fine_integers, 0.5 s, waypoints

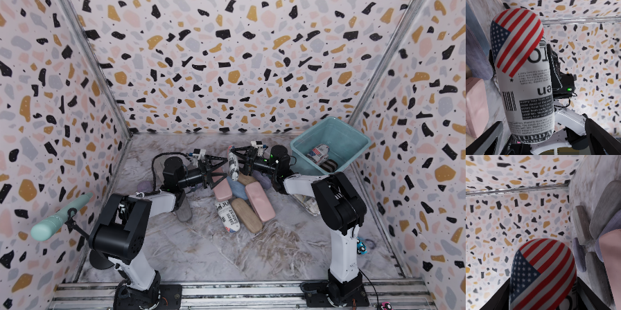R 443 30 185, 38 92 -3, -9 0 -100, 61. L 367 67 210, 35 -94 -1, -1 -2 100, 87. Camera -130 58 878, 64 -3 -77, -2 -100 2
44311,3023,18529,-15666,3751,-2396,6121,36748,6732,20995,15672,2644,2919,8710

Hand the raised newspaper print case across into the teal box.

45328,-10366,21849,-18954,5339,-4006,2000,32862,3741,17317,20159,3560,5149,8748
